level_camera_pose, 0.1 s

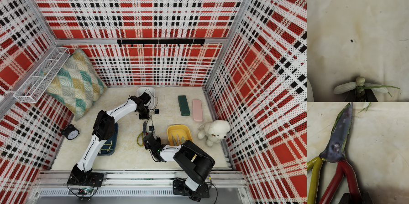R -25 878 351, -21 69 69, 98 10 20, 13. L -48 876 518, 30 95 5, -4 7 -100, 10. Camera 892, 0 79 61, 100 0 0
R494720338479569569598510520013 L488719379530595505496507400010

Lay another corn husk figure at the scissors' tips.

R494720338479569569598510520000 L488719379531595506496507400009
